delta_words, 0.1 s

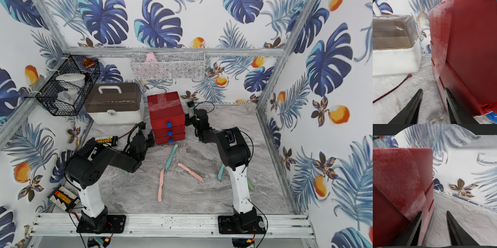R -3 744 694, -51 19 84, 86 -1 52, 45. L -216 765 563, 4 23 97, 100 0 -4, 44. Camera 872, 0 78 63, 100 0 0

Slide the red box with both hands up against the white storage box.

R left 26 down 16 near 12 tipnear 1 cw 4 L left 15 up 8 away 1 tipaway 2 cw 8 open 1
